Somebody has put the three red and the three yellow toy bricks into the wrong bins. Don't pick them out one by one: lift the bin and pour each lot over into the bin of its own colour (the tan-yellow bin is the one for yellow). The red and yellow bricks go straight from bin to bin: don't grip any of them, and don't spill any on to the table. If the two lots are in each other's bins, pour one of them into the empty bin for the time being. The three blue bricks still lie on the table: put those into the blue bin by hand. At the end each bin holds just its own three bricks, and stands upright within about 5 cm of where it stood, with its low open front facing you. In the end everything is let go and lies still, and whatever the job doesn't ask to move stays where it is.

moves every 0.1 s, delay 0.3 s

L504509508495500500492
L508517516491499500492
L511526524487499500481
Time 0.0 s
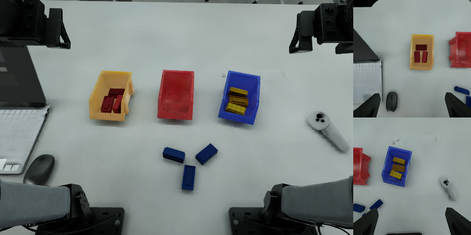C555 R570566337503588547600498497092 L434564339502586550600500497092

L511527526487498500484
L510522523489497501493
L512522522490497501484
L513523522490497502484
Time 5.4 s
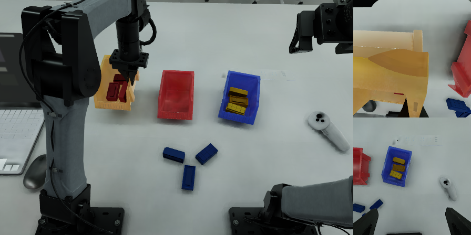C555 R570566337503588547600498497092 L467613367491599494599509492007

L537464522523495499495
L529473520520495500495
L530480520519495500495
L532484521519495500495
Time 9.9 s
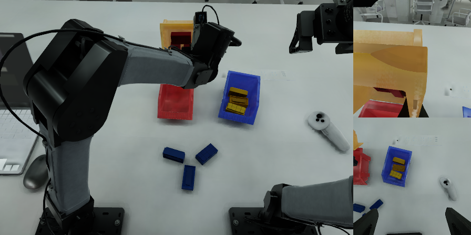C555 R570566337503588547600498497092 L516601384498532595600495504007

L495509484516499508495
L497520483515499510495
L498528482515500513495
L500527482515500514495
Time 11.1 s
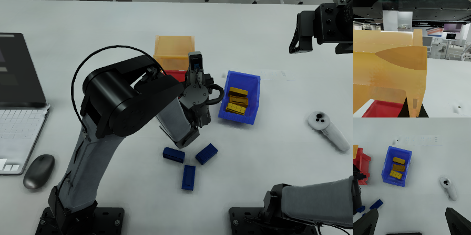C555 R570566337503588547600498497092 L512605373493488599600495507007

L479454505489504491495
L478455505487503488495
L480461502485503487495
L483462501485502485495
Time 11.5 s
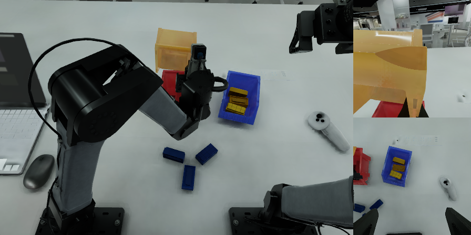C555 R570566337503588547600498497092 L508600375493506600600507506007

L484462502485502484495
L484463502485501485495
L484465502485501486495
L485468501484501487495
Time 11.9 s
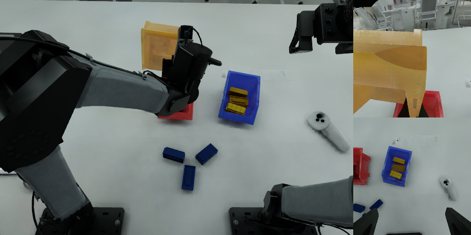C555 R570566337503588547600498497092 L499598373492533594599510505007

L486477502483500489495
L487484503483500490495
L487486502482500491495
L486490501481501492495
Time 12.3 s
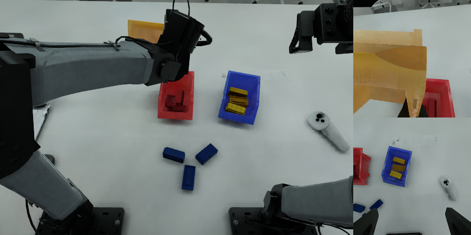C555 R570566337503588547600498497092 L491595372491557582599510504007

L486495501480502494495
L485499500479503496495
L485502500478503496495
L485503500478503496495
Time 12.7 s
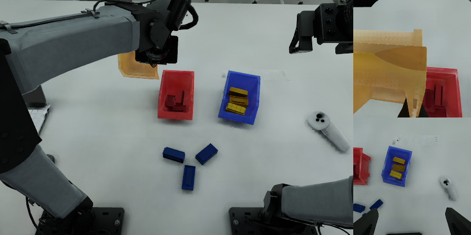C555 R570566337503588547600498497092 L484594371490575566599510504007

L485506499479503496495
L484508498479502496495
L484512497478502496495
L483515498478502496495
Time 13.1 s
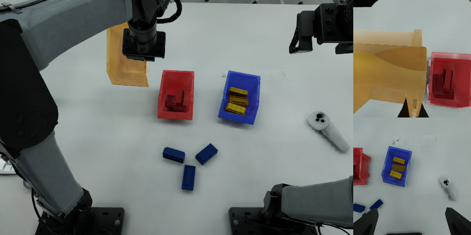C555 R570566337503588547600498497092 L476597369489590542599511502007

L483521497478502496495
L483525496478502497495
L484529496479502497495
L484532497480502497495
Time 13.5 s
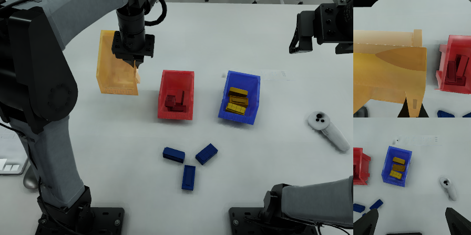C555 R570566337503588547600498497092 L468604366489598516599512499007

L489523498485501496495
L489524498486501496495
L489526497486501497495
L491522498488501497495
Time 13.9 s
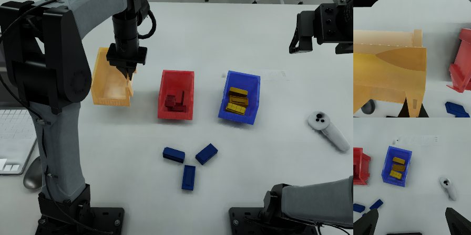C555 R570566337503588547600498497092 L462615365488599492599512496007

R498513506496501502492 L492521498489500497495
R496527513492501504492 L493517499491500497495
R497528513491502505500 L495511500493499497495
R495533515489502506485 L496508499494499498495
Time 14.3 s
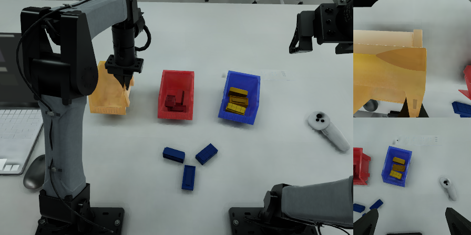C555 R570567337503588546600498497089 L459624363488597479599511494007

R493533515490502507485 L497506500496499498495
R491536516489503507493 L497506500496499497495
R491540516488503508482 L497504500497499497495
R491541516488504508482 L498502500497498498495
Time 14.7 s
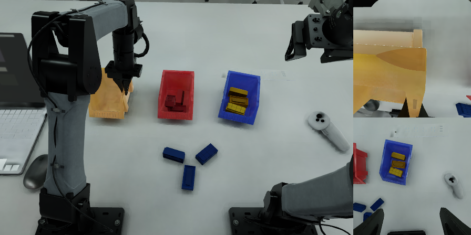C555 R570577341499594535600503494071 L458628363488596473599511492007

R491542516487505507492 L499499500498498498495
R491529511491503506500 L500499500498498498495
R492529512492504505486 L500498500499498498531
R494531514491505504486 L500498500499498498531
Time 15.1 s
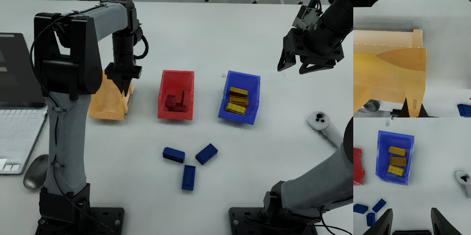C555 R569590346494598521599508489053 L457630363488595472599510492007

R494535515490505505493 L500499500499499498519
R494539518489506504500
R494536521491507504500
R494527518494506503500 L501502499
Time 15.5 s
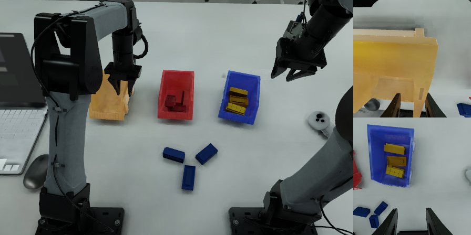C555 R569601350491599510598510483040 L457629363488595472599510493036

R494520519497505502500 L501490506505501500500
R494514521499504502500 L501478513511502501500
R494508518500503502500 L504476505512503502500
R494503514 L508476494511503503500
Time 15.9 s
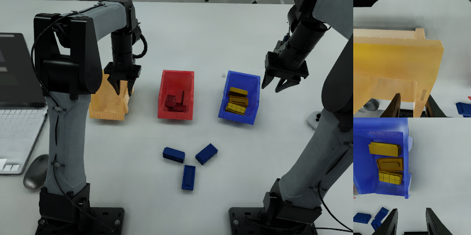C555 R568613353489599499596511475040 L457629363489595471599509493036

R495497511503501501500 L507469485511502503500
R495494511504500501500 L506466484511502502500
R495495509504499501500 L503469488511500502500
R495495509504499501500 L501472490511500502500
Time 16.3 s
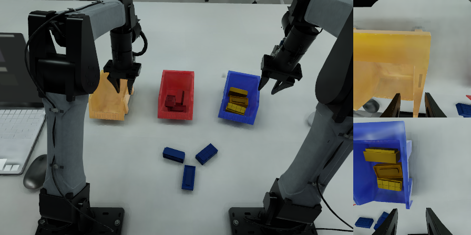C555 R568616355488599496595511472040 L458626362489597477599510492036

R496496507 L501477491509500502500
R498497505 L501479491508500502500
R499499503 L501481493508500502500
L501481494508500502500
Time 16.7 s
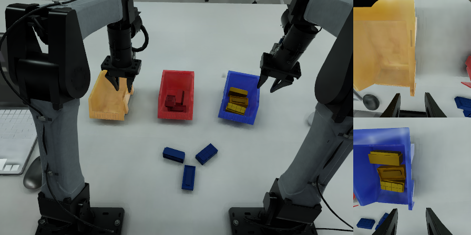C555 R567615357487599499595512473040 L459619359489598484599510491036

L501481494508500502500
L501482494508499501500
L501483495507499501500
L501485496506499501500
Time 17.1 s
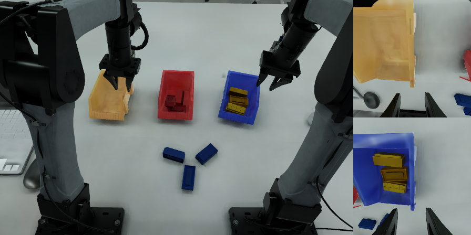C555 R567615358487599500595512473040 L459616357489599487599510491036

L501488497505500502500
L501489497505500502500
L501489497505500502500
L500489497505500502500
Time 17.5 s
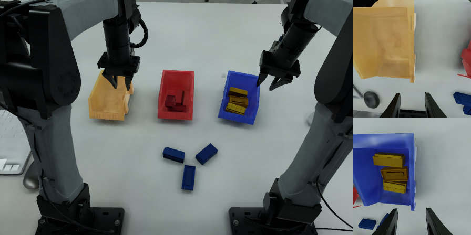C555 R567615358487599500595512473040 L459615357489599489599510492036

L500489497505499502500
L500491498505499501500
L500495499503499501500
hold
L500502500
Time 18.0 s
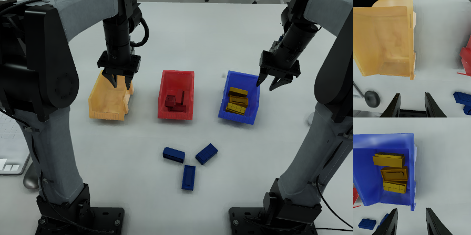C555 R567615358487599500595512473040 L460612356488599493599512492036

L500502500
L500502500
hold
hold
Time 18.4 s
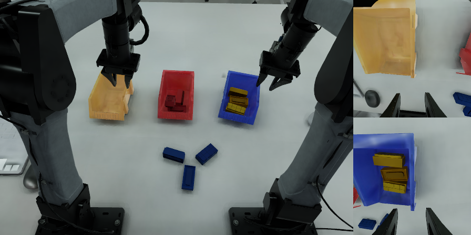C555 R567615358487599500595512473040 L459611356487599494599512493036

R498510498495499501500 L489494498502499496500
R496521497490498502500 L478487496506497492500
R495526498488497502500 L470476493510496491500
R495525498489497503500 L467467491514496491500
R497518500492497502500 L473469491513498492500
R498514501494497502500 L475473488513499493500
R498513500494496502500 L474477486513499494500
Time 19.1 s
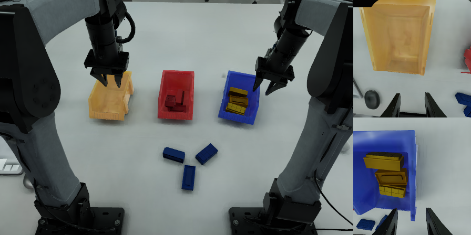C555 R565624358485598489596511473040 L450606355492600503600508501036

R497512499494496503500 L475478484513499495500
R498507498496497502460 L476476482515499497500
R498502498498498502460 L477476480516499498500
R498498498500498501486 L481480482514500499500
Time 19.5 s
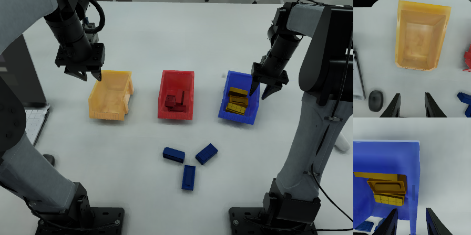C555 R565629359484597482596511474040 L440598350497598519600502507036

R493483499502500500494 L481481481514499500500
R489469500505501500494 L480483479515499501500
R490470500505501500494 L486489484510500501500
R487460502508501499494 L492491489507502501500
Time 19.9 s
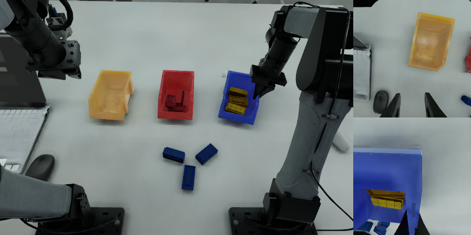C555 R565630359484597481596511474007 L433590344495593537599500512036

R483451501510500499494 L495496494505502500500
R481447502511500499494 L494498493504502500500
R480444502512499498494 L496497496504502499500
R481444501512500497494 L499497499502503499500
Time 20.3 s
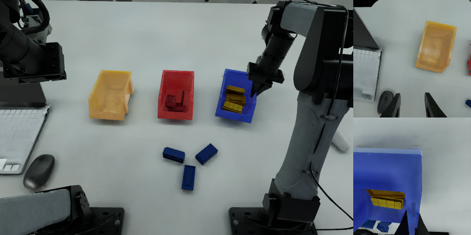C555 R560625359485597481596510475007 L428586339492588546599501516036

R481446500511500496494 L501500501501503499500
R479447501512500496494 L501501502
R477449501512500496494
R476450501513501496494
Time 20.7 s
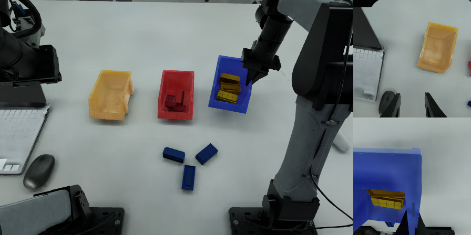C555 R552612360487599489597510478007 L427585337491587549599501516036

R472456504514501496494
R470460506516501497494
R468464507516501497494
R479469506514501498494
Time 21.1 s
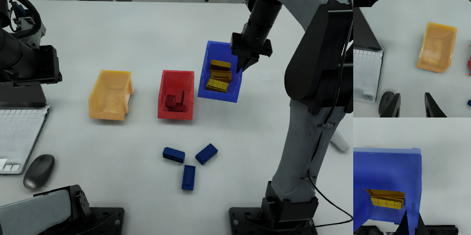C555 R542601363490599498598510482007 L427586337493587549599500515036

R478475506514502498494
R475480505514502498494
R467483504514501497494
R465485502513500497494
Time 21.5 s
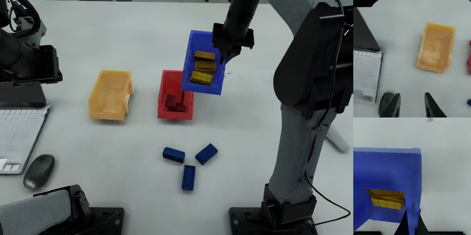C555 R531597366492599508598509485007 L427585338493587549599500514036

R468488505512501497494
R471490509512502497494
R482491509510503497494
R479492511511502497494
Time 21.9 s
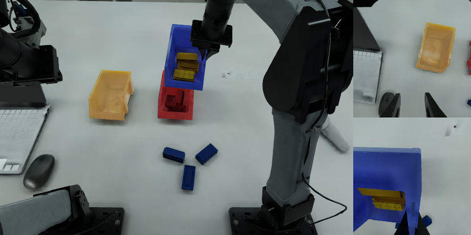C555 R516596369492597521599510490007 L427585338493587549599500514036

R474492513512502497494
R467491514513501497494
R477492510510501497494
R479492511510502497494
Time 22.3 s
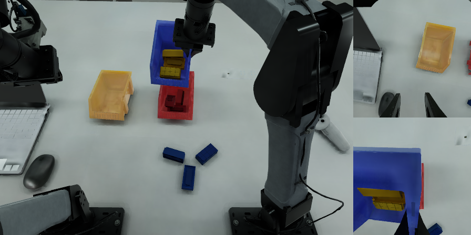C555 R506595372493595531599510492007 L427586338493587549599500514036

R477490514512502497494
R468489516514502497494
R477490511511502498494
R478492513512502498494
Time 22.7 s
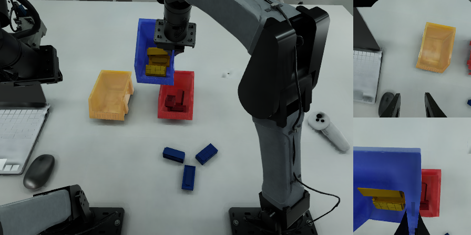C555 R494595374493592539600509496007 L427586338493587549599500514036

R477490517515503498494
R470490520517503497494
R480492512513502497494
R480494514514502497494
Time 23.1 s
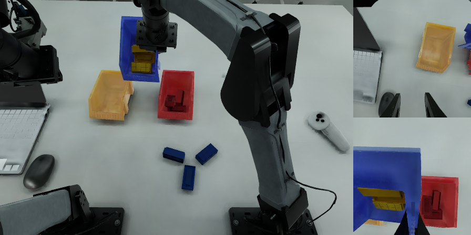C555 R483595378493587549600509499007 L427586338493587549599500514036

R481492517516503497494
R478495518517502496494
R487496512512502496494
R491494512512503496494
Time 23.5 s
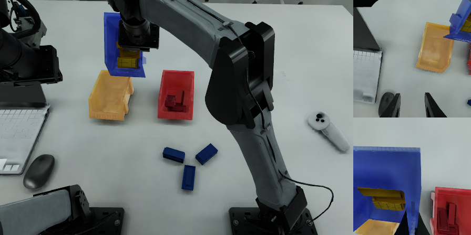C555 R471594381491580560600509502007 L427586338493587549599500514036

R493489515514503498494
R493488516514503499494
R496493510511503497494
R499501507508503495494
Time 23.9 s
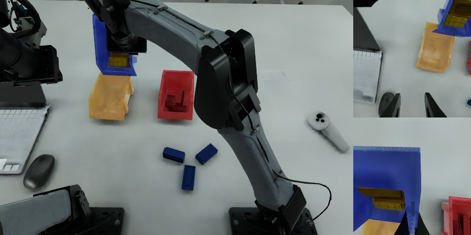C555 R463596385491572569600509504007 L427586338493587549599500514036

R503505505506503494494
R504506505505503494494
R504506506506503494494
R503505507507503495494
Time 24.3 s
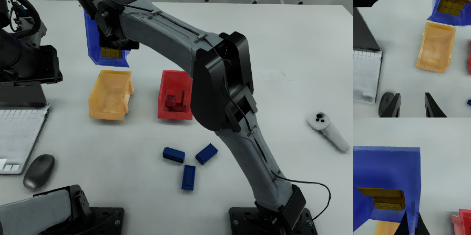C555 R459593387489565575599511505007 L427586338493587549599500514036

R503507506507503494494
R504507505506503493494
R506506503504503494494
R508505502503503494494
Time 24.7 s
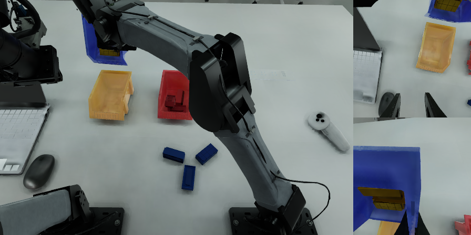C555 R457594389489560579599511505007 L427586338493587549599500514036

R509504502502503495494
R509503502502503495494
R509503502502503496494
R509503502501503496494
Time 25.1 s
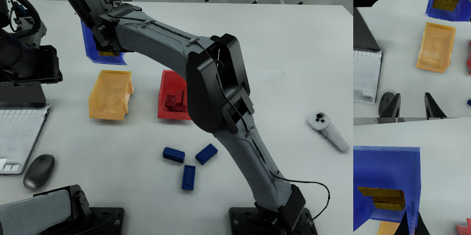C555 R456595390491558581599509505007 L427586338493587549599500514036

R508501501501502497494
R505498501
R504498500
R502494500
